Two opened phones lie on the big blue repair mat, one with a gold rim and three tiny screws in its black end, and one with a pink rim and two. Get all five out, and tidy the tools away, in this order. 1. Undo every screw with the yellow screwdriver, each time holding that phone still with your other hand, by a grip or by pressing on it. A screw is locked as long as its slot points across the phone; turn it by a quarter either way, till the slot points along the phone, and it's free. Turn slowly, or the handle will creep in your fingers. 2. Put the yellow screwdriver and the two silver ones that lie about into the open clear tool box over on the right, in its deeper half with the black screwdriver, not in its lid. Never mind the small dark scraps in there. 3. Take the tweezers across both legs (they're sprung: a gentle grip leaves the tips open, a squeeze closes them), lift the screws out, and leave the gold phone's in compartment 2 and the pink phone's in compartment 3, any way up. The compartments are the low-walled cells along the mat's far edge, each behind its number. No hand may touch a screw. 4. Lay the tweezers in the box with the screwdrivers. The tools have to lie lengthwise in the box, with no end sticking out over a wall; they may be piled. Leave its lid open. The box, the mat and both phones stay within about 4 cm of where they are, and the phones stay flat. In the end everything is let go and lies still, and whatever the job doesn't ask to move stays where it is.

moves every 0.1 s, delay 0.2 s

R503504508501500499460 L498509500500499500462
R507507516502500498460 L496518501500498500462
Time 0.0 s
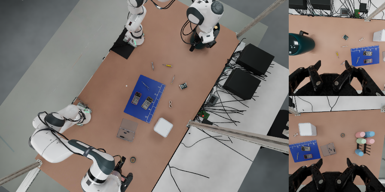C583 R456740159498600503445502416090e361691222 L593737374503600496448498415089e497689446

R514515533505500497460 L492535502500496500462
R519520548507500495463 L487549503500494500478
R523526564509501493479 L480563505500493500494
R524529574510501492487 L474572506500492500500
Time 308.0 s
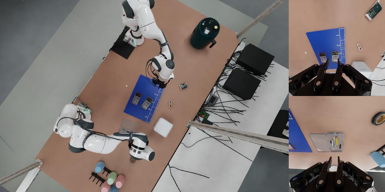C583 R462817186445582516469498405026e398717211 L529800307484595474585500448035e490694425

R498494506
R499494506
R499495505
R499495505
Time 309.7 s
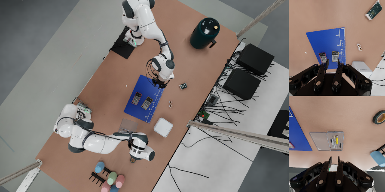C583 R461816187444581517470499405026e397717211 L529800307484595474585500448035e490694425

hold
hold
hold
hold
hold
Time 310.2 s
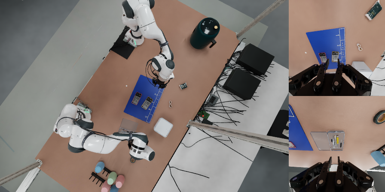C583 R461815187444581517470500405026e397716212 L529800307484595474585500448035e490694425

hold
hold
hold
hold
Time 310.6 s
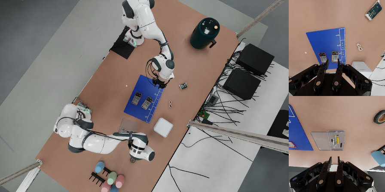C583 R461815188444581518469500405026e397716211 L529800307484595474585500448035e490694425

hold
hold
hold
hold
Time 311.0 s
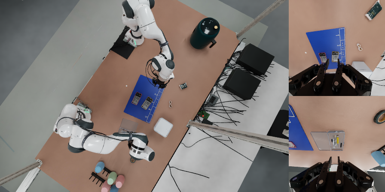C583 R461815187444581518469500405026e397716211 L529800307484595474585500448035e490694425

hold
hold
hold
hold
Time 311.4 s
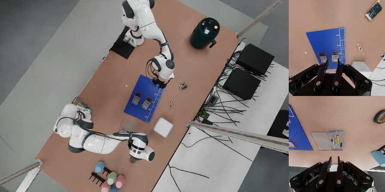C583 R461816188444581518469500405026e397716211 L529800307484595474585500448035e490694425

done
